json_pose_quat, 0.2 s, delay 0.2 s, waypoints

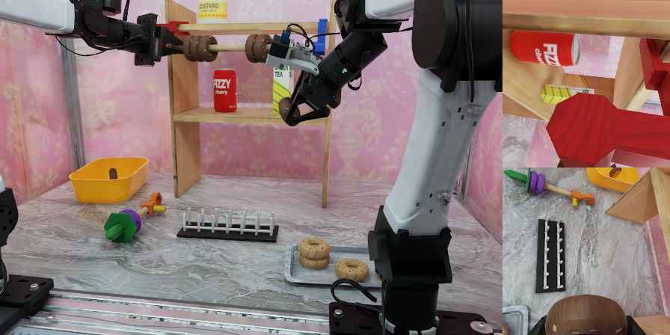R 277 -138 266, 37 66 -65, 89 -5 45, 55. L 427 124 377, 76 -63 -16, 16 -7 99, 13. Camera -508 -185 358, 96 15 -25, 16 -99 0
{"right": {"position": [0.277, -0.138, 0.266], "rotation": [0.090, -0.599, -0.684, -0.407], "gripper": 0.055}, "left": {"position": [0.427, 0.124, 0.377], "rotation": [0.591, 0.682, 0.342, 0.261], "gripper": 0.013}}

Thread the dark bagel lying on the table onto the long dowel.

{"right": {"position": [0.322, -0.154, 0.383], "rotation": [0.161, -0.537, -0.562, -0.608], "gripper": 0.043}, "left": {"position": [0.427, 0.124, 0.378], "rotation": [0.591, 0.682, 0.343, 0.260], "gripper": 0.000}}
